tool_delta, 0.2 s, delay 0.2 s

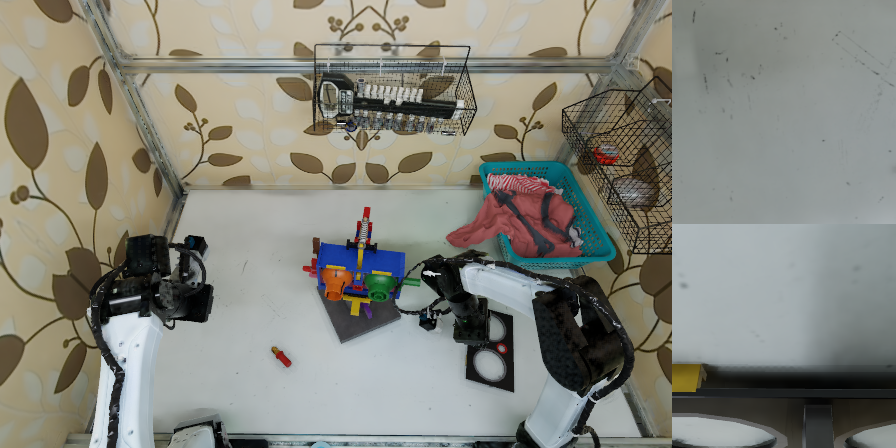R 313 850 353, 43 89 -14, 29 2 96, 30. L -274 680 364, 7 89 46, 99 0 -15, 27. Camera 893, -1 78 63, 100 2 0

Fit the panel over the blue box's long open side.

R505507509497503498499 L500500500500500500501
